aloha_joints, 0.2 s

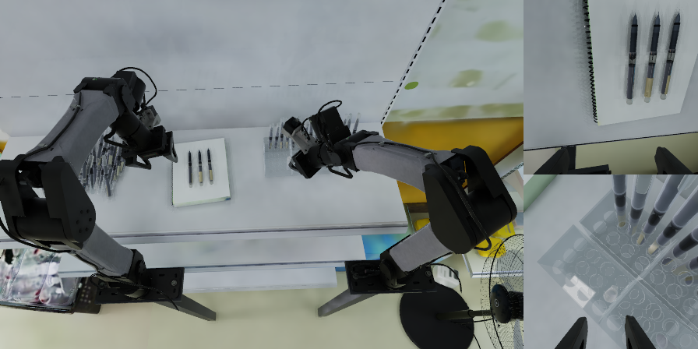R joints 28 89 48 -17 -13 -10, 301 -98 70, 34 45 -82, 69 -72 -11, 32. L joints -5 93 78 -75 13 -10, 279 251 138, -4 -21 -98, 10 -97 20, 70. Camera -132 -4 831, 46 0 -89, -3 -100 -2
[-0.088, 1.626, 1.359, -1.315, 0.229, -0.183, 0.76, 0.497, 1.546, 0.838, -0.293, -0.226, -0.177, 0.35]

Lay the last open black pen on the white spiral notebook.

[-0.088, 1.626, 1.359, -1.315, 0.229, -0.183, 0.76, 0.392, 1.364, 0.874, -0.521, -0.299, -0.287, 0.64]
